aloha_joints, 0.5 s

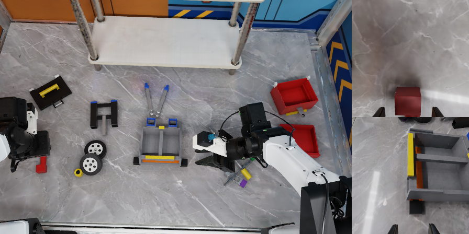R joints 12 85 42 -31 -52 -69, 229 -118 78, -1 80 -60, 100 -1 -2, 31. L joints 8 80 41 -37 -1 -2, 258 345 29, 24 5 -97, 18 -98 -1, 46. Camera -43 -40 890, 43 -1 -90, 2 -100 2
[0.144, 1.394, 0.719, -0.646, -0.022, -0.033, 0.48, 0.216, 1.482, 0.735, -0.547, -0.904, -1.211, 0.33]

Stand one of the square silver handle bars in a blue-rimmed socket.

[-0.112, 1.455, 0.931, -0.798, -0.082, -0.285, 0.48, 0.216, 1.482, 0.735, -0.547, -0.904, -1.211, 0.33]
